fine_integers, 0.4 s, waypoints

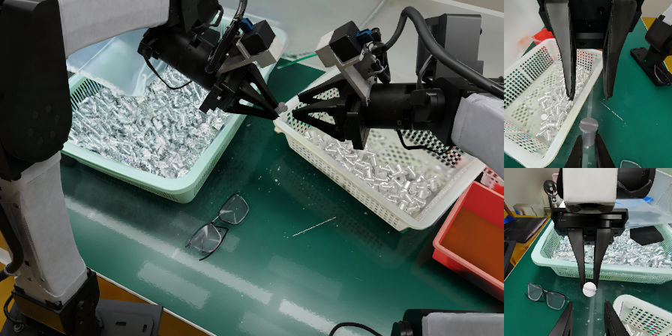R 289 -60 210, 26 91 -34, 96 -27 1, 27. L 303 -12 184, -23 -85 -47, -97 26 -1, 10. Camera -105 -29 611, 57 6 -82, 10 -99 0
28908,-5984,21018,-16857,-12894,-12004,2700,30293,-1219,18424,13120,-17182,7940,1009

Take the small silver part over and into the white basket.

29578,-3799,20193,-16832,-12897,-11955,2650,30295,-1220,18423,13118,-17185,7946,504
